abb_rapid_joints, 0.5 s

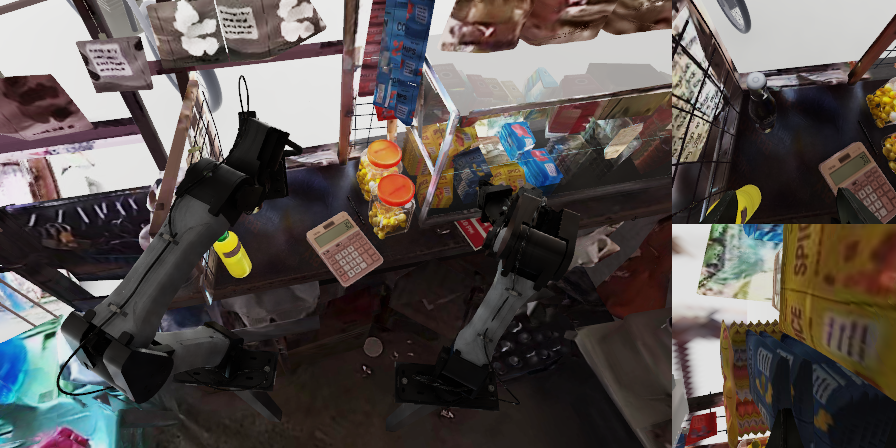R joints -23 122 49 55 -33 73, 488 -338 72, 95 19 -26, -23 -17 -96, 1. L joints -24 68 78 -62 -24 -27, 296 172 297, 68 15 -72, 20 -98 -1, 64. Camera -168 -7 919, 51 3 -86, 8 -100 1
T_ROB_R: MoveAbsJ [-23.1,121.6,48.6,54.7,-33.2,73.0], vmax, fine, tool0;
T_ROB_R: g_MoveTo 0.7;
T_ROB_L: MoveAbsJ [-24.2,68.2,77.9,-61.6,-24.3,-26.9], vmax, fine, tool0;
T_ROB_L: g_MoveTo 64.2;

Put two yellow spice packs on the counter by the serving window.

T_ROB_R: MoveAbsJ [-23.0,121.7,48.7,54.7,-33.1,73.0], vmax, fine, tool0;
T_ROB_R: g_MoveTo 15.7;
T_ROB_L: g_MoveTo 64.5;
